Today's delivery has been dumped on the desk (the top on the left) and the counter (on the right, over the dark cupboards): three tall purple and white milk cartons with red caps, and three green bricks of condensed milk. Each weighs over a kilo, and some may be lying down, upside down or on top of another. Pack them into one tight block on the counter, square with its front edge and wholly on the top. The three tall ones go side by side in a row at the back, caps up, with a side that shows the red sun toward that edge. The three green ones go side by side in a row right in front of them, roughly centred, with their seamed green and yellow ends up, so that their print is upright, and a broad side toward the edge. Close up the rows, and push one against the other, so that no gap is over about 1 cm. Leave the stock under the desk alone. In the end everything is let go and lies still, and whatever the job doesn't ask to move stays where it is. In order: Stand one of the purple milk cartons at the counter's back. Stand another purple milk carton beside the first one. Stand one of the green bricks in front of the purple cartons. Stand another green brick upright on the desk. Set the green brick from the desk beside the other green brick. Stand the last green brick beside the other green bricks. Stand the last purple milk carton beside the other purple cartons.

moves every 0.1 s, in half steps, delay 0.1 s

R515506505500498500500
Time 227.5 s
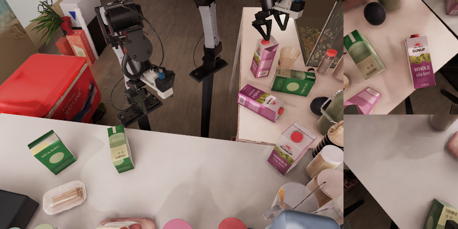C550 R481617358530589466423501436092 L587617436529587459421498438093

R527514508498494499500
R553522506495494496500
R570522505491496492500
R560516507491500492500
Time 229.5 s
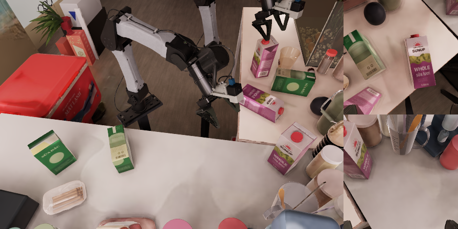C550 R534637357549565442426496433092 L587617436529587460421498438093

R558520497485510487500
R572528502482508487500
R544532504490508496500
R543532503488508495500
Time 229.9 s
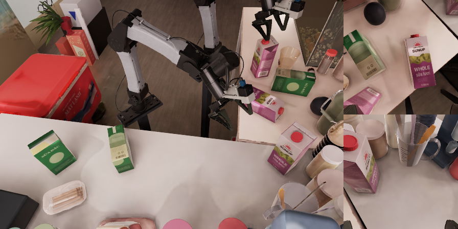C550 R544641357552557437425496434092 L587617436529587460421498438093

R555522500485508487500
R570530505482508487500
R544534507488508495500
R543534505487508494500
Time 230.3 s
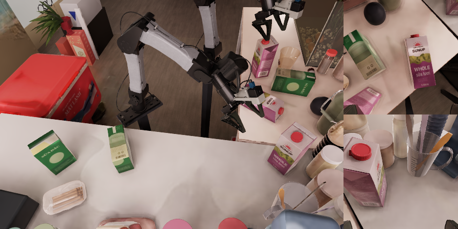C550 R555646358555548432423496436092 L587617436529587460421498438093

R553524503485508487500
R564532508482508487500
R546532508487506494500
R540518506487506494500
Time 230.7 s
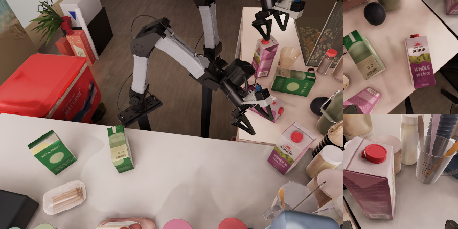C550 R564652359556540427422496438092 L587617436529587460421498438093

R540496503485506487500
R543496505485506487500
R542496507485504490500
R539488504487504491500
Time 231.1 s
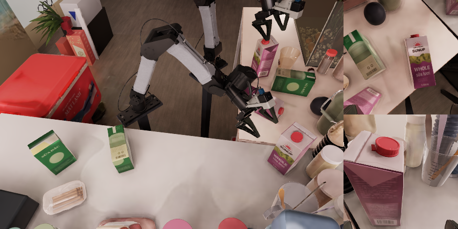C550 R570658361556532424421496439092 L587617436529587460421498438093

R536478502488504490500
R528474501491502489500
R527472502491502489500
R528472501491502486500
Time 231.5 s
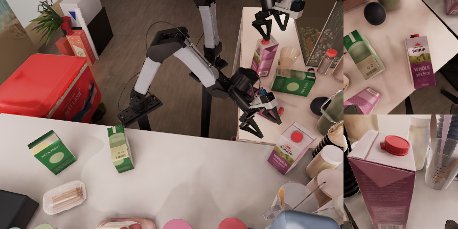C550 R572658361556527422420496440092 L587617436529587460421498438093

R531472503489502485500
R533476505488502487500
R527476505491502489500
R520478504494502495500
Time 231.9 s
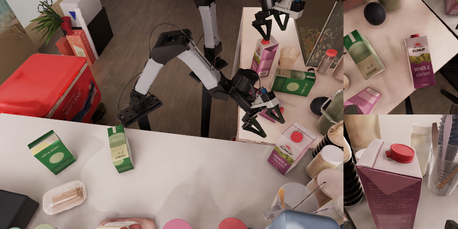C550 R575658361557522421419497441092 L587617436529587460421498438093

R517474502495502493500
R517472502497502492500
R517474502497502492500
R519476503497500492500
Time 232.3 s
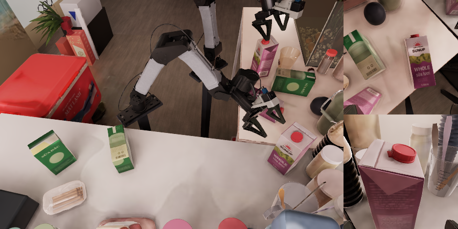C550 R575658361557521420419497442092 L587617436529587460421498438093

R513482503
R506492502
R503498500
hold
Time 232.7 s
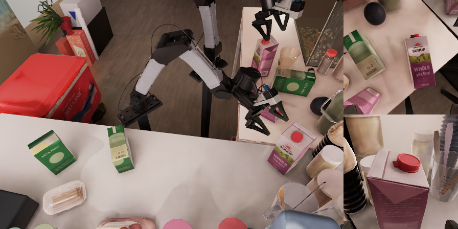C550 R577655361557518420419498442092 L587617436529587460421498438093

hold
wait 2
R505500485500502500500 L499512492503502503500
R508504470500504500500 L497522485508502507500
R513506461 L500548473514500515500
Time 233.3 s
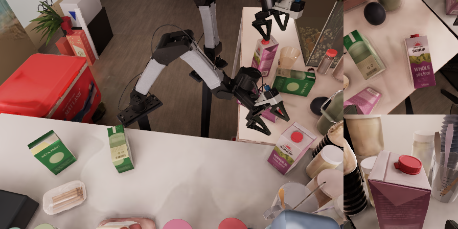C550 R578655361557517420419499442092 L587617436529587460421498439093

R514512456 L503570466520498520500
R509512463 L504564474518496519500
R510512467 L504566474521492518500
R513512469 L504568471521490518500
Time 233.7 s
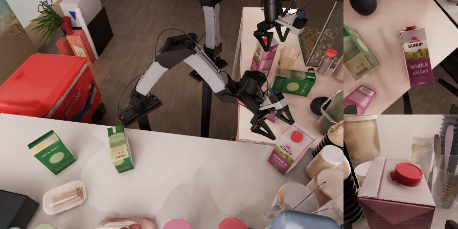C550 R581655356555516418417499444092 L587626431520593468421496439093

R516512469 L501576469523490520500
R513514466 L502582470524488521500
R513512466 L499582470525488519500
R516512466 L501582469524488518500
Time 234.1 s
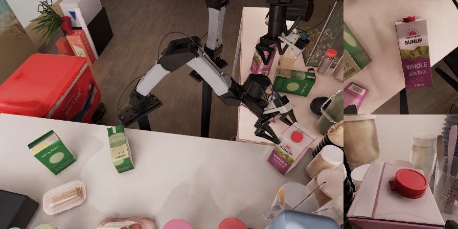C550 R584656351555516418417499444092 L587640424509598481423495436093

R513512469 L498584469524488518500
R511512472 L498582469522486517500
R508512475 L499580467522488517500
R510512477 L499580465521488516500
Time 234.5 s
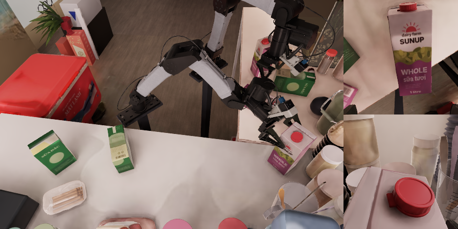C550 R586657348555516418417499444092 L586653420499600494426496433093

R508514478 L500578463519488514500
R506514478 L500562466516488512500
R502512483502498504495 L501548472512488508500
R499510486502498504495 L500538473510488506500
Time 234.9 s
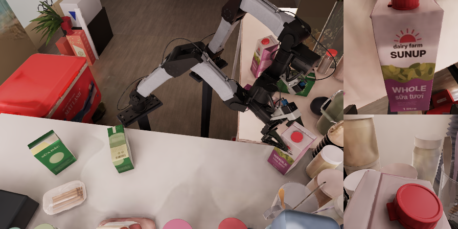C550 R588657346555516418417499444091 L586666415490599507430498429093

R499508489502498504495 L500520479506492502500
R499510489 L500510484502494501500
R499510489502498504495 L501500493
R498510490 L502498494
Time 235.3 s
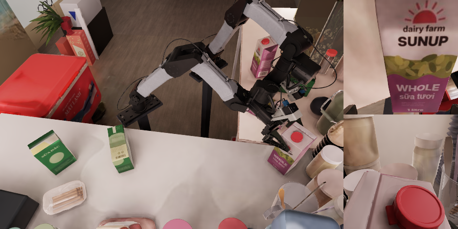C550 R588658346556517419418499443085 L586670413488599510432499427093

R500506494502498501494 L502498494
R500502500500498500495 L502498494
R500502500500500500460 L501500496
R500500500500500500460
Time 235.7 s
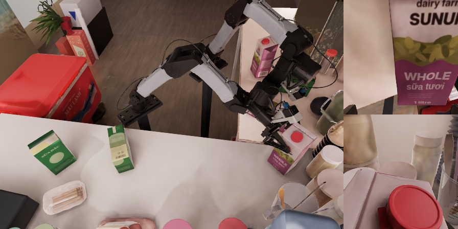C550 R588658345557518420419498442064 L586670413488599509433499426093

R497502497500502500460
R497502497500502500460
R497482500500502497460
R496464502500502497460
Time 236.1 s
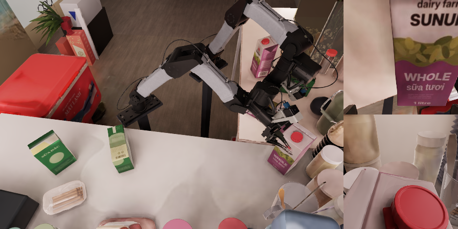C550 R588658345557518420419498442060 L586670413488599509433499426093

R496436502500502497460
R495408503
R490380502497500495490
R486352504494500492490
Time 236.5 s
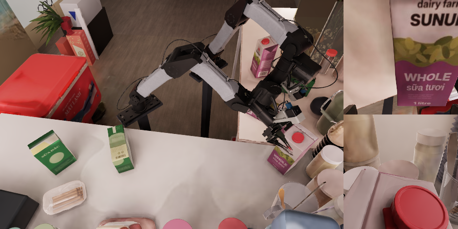C550 R589658345556522420419497442060 L586670413488599509433499426093

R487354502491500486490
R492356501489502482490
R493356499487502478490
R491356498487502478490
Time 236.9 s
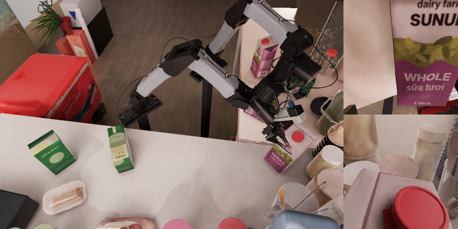C550 R588658345555528422419494441060 L586670413488599509433499426093

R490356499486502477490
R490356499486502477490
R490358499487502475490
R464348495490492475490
